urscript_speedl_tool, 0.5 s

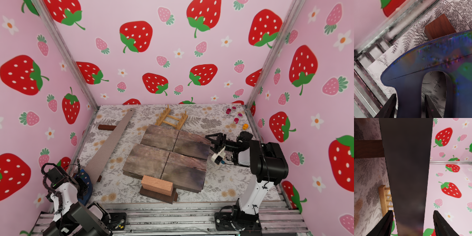R 161 720 470, -96 0 29, 0 -100 0, 57. L -496 829 239, -34 92 19, 63 8 78, 39. Camera 871, 0 75 66, 100 0 0

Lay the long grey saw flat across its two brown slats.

speedl(in_tool([-0.001, -0.001, -0.001, 0.00, 0.00, 0.00]), a=5) # right
rq_move(108) # right
speedl(in_tool([0.152, -0.019, -0.146, 0.02, 0.64, -0.36]), a=5) # left
rq_move(152) # left
